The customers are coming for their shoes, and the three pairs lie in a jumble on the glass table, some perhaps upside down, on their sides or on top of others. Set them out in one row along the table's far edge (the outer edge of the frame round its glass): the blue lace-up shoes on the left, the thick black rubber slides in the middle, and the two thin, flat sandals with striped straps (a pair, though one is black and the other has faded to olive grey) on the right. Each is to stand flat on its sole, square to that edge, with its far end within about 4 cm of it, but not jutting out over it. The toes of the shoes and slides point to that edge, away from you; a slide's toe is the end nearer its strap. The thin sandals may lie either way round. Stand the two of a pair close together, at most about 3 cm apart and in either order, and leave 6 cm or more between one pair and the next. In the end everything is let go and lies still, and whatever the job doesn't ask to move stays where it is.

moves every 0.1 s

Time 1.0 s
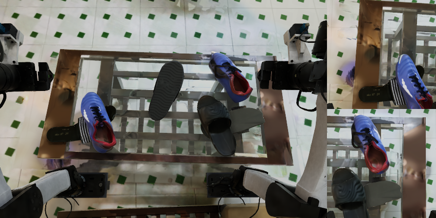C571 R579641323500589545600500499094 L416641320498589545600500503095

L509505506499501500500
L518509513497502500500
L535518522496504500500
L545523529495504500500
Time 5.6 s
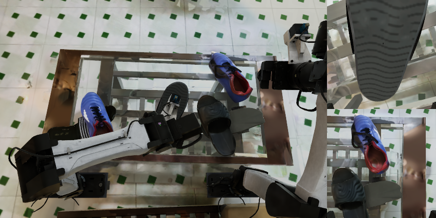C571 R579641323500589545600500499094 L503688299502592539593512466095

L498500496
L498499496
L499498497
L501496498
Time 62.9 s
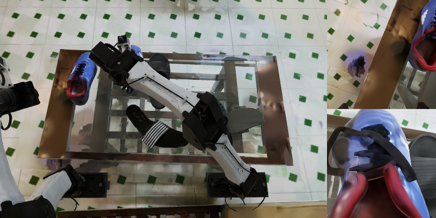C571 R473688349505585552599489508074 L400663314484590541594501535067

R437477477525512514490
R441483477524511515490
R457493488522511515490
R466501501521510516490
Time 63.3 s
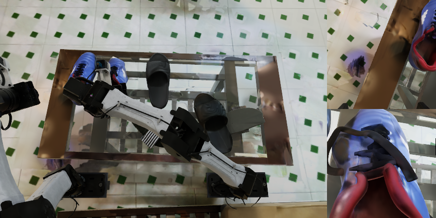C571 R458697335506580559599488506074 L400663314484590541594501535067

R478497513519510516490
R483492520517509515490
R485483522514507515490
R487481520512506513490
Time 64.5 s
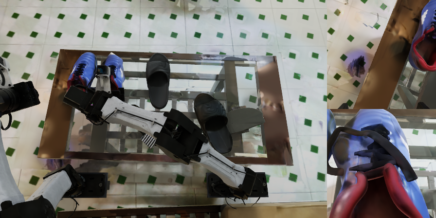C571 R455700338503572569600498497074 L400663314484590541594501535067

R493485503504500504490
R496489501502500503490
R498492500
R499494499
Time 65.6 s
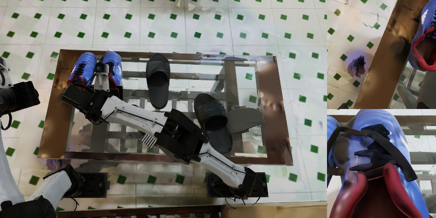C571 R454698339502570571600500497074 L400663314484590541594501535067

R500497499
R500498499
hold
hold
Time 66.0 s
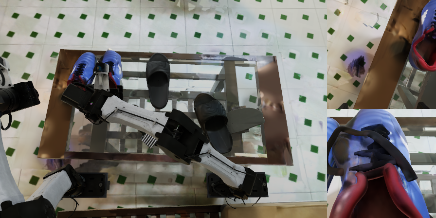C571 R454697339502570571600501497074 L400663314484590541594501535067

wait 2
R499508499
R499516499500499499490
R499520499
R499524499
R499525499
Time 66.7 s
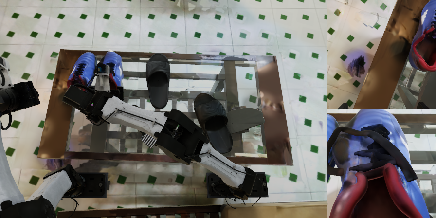C571 R454699339502570571600501497074 L400663314484590541594501535067

R498525500
R498523499
R499520499
R499519499
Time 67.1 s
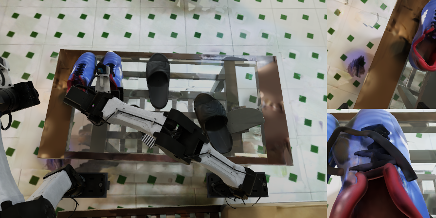C571 R453700340501570572600502497074 L400663314484590541594501535067

R500519499
R500519499500499497490
R500519498500499497490
R501518498500499497521
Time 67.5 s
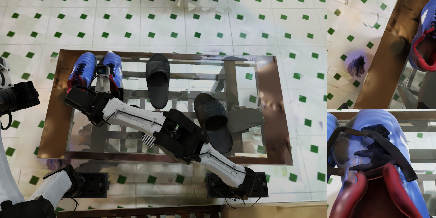C571 R453702340501569572600503497074 L400663314484590541594501535067

R501516498499499497521
R501513499500500497519
R502515496498499496500
R503516495497499495500
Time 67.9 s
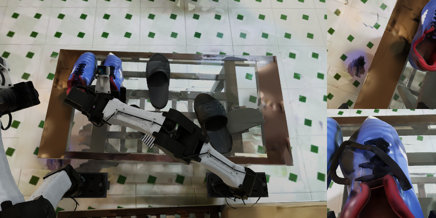C571 R453702341501567574600503496093 L400663314484590541594501535067

R502515495496499496500
R502511496497499497500
R502504497497499498500
R500499498
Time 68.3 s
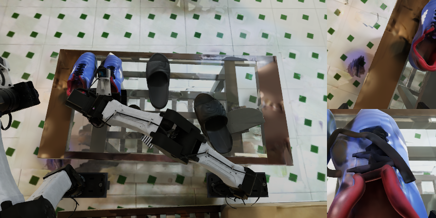C571 R454705340503569573600499497093 L400663314484590541594501535067

R500498498
R498497499
R498497500
R498497500
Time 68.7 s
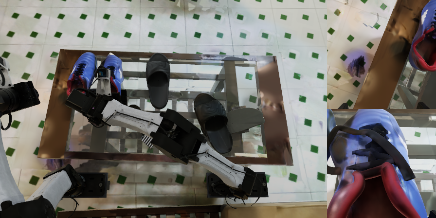C571 R454705339503570572600499497093 L400663314484590541594501535067

R499498500
hold
R500498501
R500498501
R500498501
R500498501
R500498501
R500498501
R500498501
R500498501
R500498501
R500498501
hold
R500498501
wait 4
R500491493
R500484486
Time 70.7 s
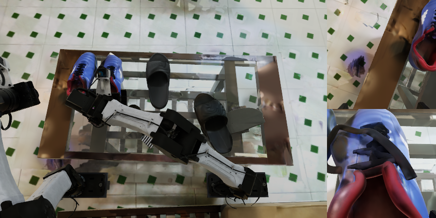C571 R454705339502570571600499498093 L400663314484590541594501535067

R500475477
R501466468
R501457462
R504453461
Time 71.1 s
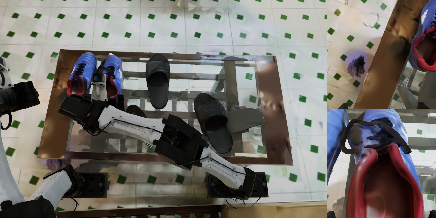C571 R451698330500571571600500500093 L400663314484590541594501535067

R508442475501503500500
R513434487501504499500
R536444512495509497500
R558461528489513495500
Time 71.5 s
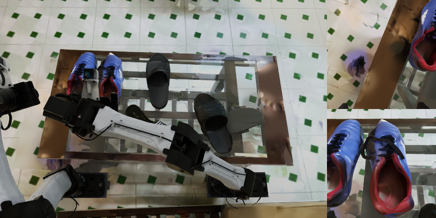C571 R452679326498571570600504498093 L400663314484590541594501535067

R581489538481517492500
R589504540476519493500
R587509528473519496500
R583510516472517499500
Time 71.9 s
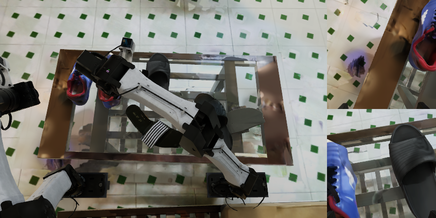C571 R479677344515583554597498476093 L400663314484590541594501535067

R583510505470518502500
R583510498470519504500
R582510489469521508500
R583511485469523510500
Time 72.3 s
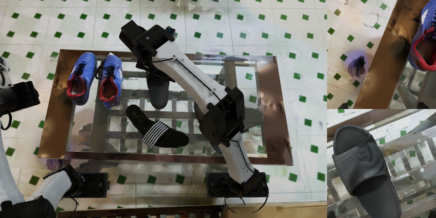C571 R506679348518595526589496455093 L400663314484590541594501535067

R580511476468526513500
R576510469468528516500
R569510460469529520500
R563508454470531522500
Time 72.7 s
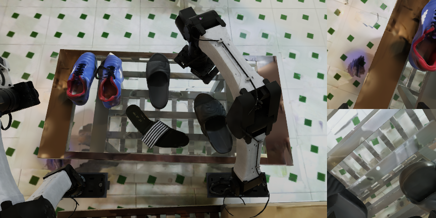C571 R535683343505600496572493431093 L400663314484590541594501535067

R552505450472532525500
R542502449474533527500
R528501451478530526500
R518499455481528525500
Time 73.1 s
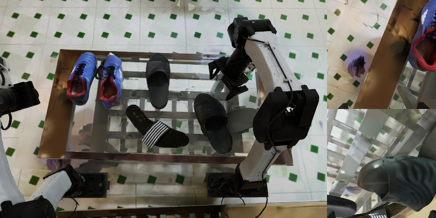C571 R553685331477595479545491411093 L400663314484590541594501535067

R507496464485522521500
R500495472488517517500
R494495480491510512500
R492495484493506508500
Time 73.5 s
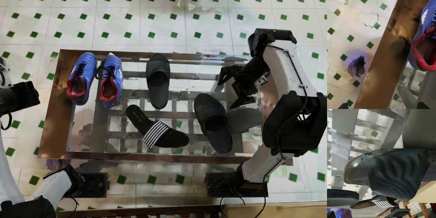C571 R556685325461589478532491406093 L400663314484590541594501535067

R492496487494503506500
R493496488494503504500
R494497488494502504500
R494497488494502503500
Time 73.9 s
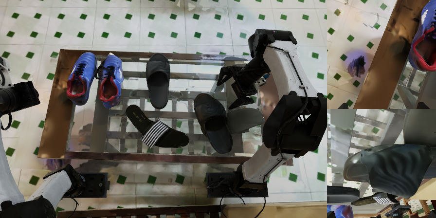C571 R555685325459588478532491406093 L400663314484590541594501535067

R496497489494502502500
R497497491495502502500
R499497493497501501500
R499498496
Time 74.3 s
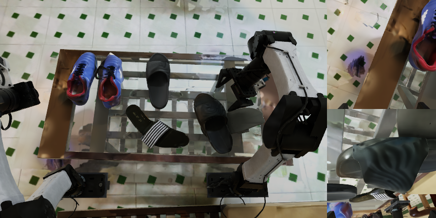C571 R554684322456586475531488406093 L400663314484590541594501535067

R500499498
hold
hold
hold
R494510497496499498500
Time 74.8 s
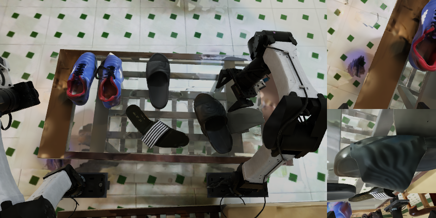C571 R554684322456586474530487406093 L400663314484590541594501535067

R487518493492499496500
R485526490492499496500
R486531492494499496500
R491532496497500497500
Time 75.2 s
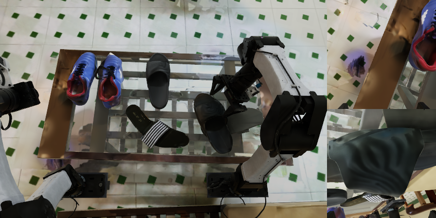C571 R550689317458585467531479407093 L400663314484590541594501535067

R493530501
R492528502
R492527502
R491526502
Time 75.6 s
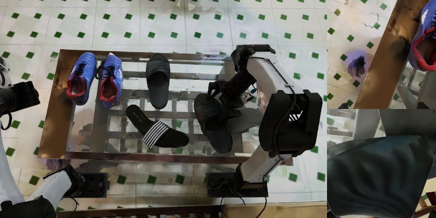C571 R547695315459585466531478407093 L400663314484590541594501535067

R491524502
R493518504503500500493
R495513506503500500493
R497509507503500500487
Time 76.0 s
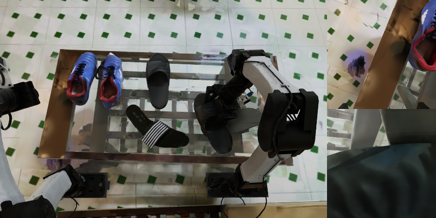C571 R546699314459585467530478407086 L400663314484590541594501535067

R497507506502500500490
R497506504501499500487
R497506503501499500492
R498505503500499500489
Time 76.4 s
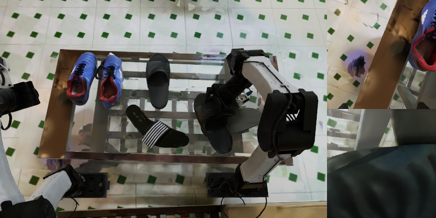C571 R546700315460586468531480407070 L400663314484590541594501535067

R499505502500500500492
R500504501499500500488
R500504500499500500491
R500503500499500500483
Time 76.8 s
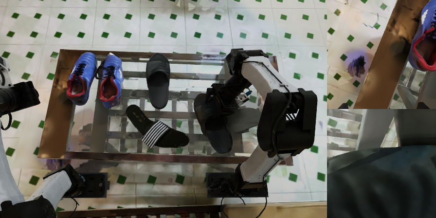C571 R545700315459586468530480407063 L400663314484590541594501535067

R500503500499500500484
R500503500500500500460
R500503500500500500460
R500492499500500500460
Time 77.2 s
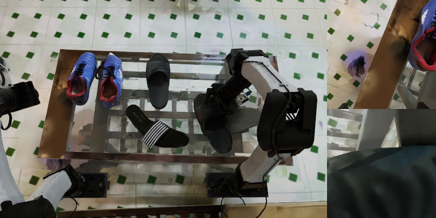C571 R545700316459586468530480407061 L400663314484590540594501535067

R500481499
R501469499
R501459499
R501464497
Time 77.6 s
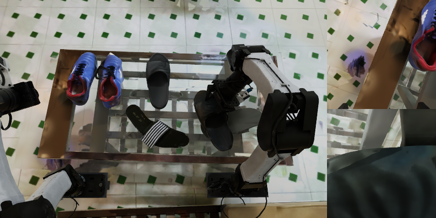C571 R545696318459586469530481407061 L400663314484590540594501535067

R501472493
R501479490
R501481492
R501481494
